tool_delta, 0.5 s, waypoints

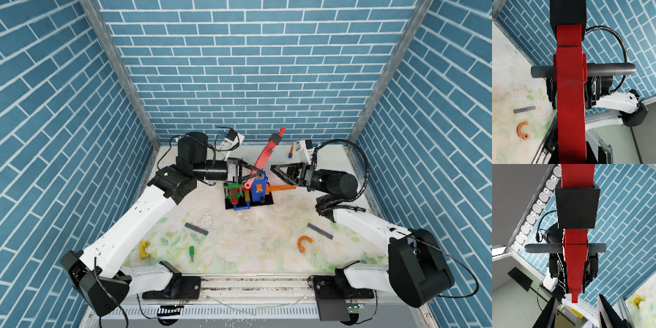R 88 463 370, -94 -33 10, -22 79 58, 35. L 25 457 353, 97 21 11, 24 -78 -58, 18. Camera 861, 0 77 64, 100 1 0

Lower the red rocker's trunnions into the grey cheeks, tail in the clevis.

R471512466471497493500 L503474505511497514482
